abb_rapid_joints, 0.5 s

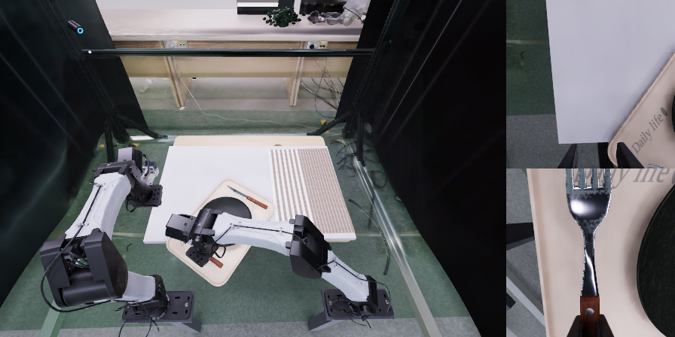R joints 75 137 124 -68 3 18, 139 176 67, 9 15 -98, 83 -56 -1, 13. L joints 11 81 67 -62 3 11, 288 355 143, 25 -1 -97, -1 -100 1, 32. Camera -129 33 825, 64 -2 -77, -1 -100 1
T_ROB_R: MoveAbsJ [75.0,136.6,124.2,-67.9,2.6,18.4], vmax, fine, tool0;
T_ROB_R: g_MoveTo 12.8;
T_ROB_L: MoveAbsJ [10.8,81.1,67.3,-62.2,3.2,10.6], vmax, fine, tool0;
T_ROB_L: g_MoveTo 31.9;

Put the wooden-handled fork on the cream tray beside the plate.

T_ROB_R: MoveAbsJ [75.1,139.1,120.5,-63.3,3.3,18.6], vmax, fine, tool0;
T_ROB_R: g_MoveTo 0.0;
T_ROB_L: g_MoveTo 32.0;
